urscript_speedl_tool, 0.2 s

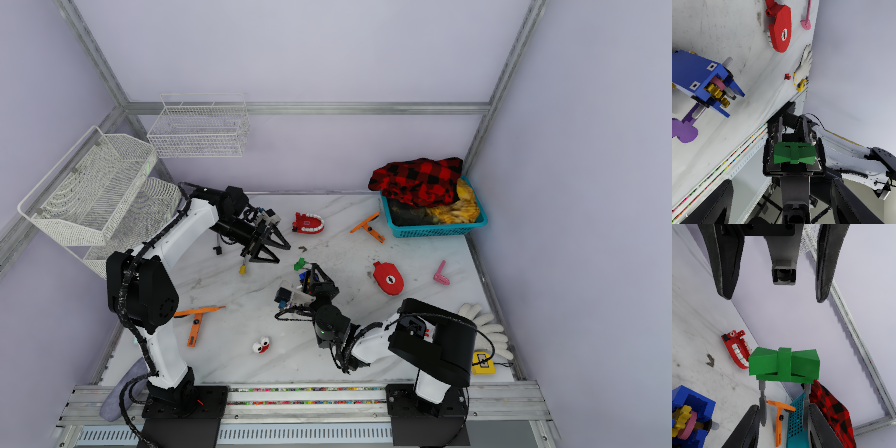R -60 689 381, -26 0 97, 48 -87 13, 33. L -144 655 416, 83 49 -24, 52 -85 7, 67. Camera 883, 0 79 62, 100 -1 0

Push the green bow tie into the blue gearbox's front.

speedl(in_tool([0.006, 0.006, 0.002, 0.02, 0.03, 0.03]), a=5) # right
rq_move(253) # right
speedl(in_tool([0.001, 0.001, 0.001, 0.01, 0.00, 0.02]), a=5) # left
rq_move(68) # left
